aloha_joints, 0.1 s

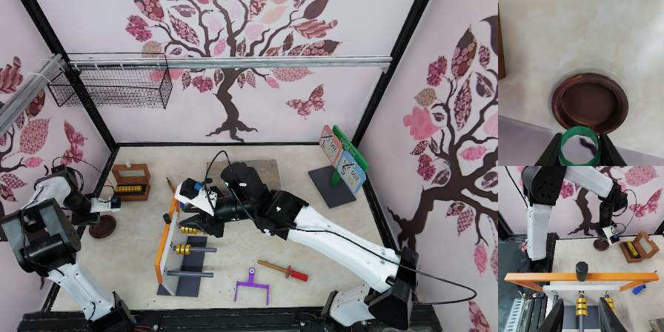R joints 56 82 82 -27 -29 -13, 179 89 342, 6 92 -39, 100 -7 0, 34. L joints 29 111 83 -57 2 105, 333 486 63, 9 2 -100, -96 -25 -9, 35. Camera -124 -51 889, 64 -2 -77, -2 -100 0
[0.503, 1.934, 1.452, -1.000, 0.037, 1.833, 0.38, 0.970, 1.434, 1.436, -0.474, -0.498, -0.235, 0.37]

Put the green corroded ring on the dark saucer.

[0.495, 1.959, 1.397, -0.938, 0.034, 1.824, 0.32, 0.970, 1.434, 1.436, -0.474, -0.498, -0.235, 0.36]
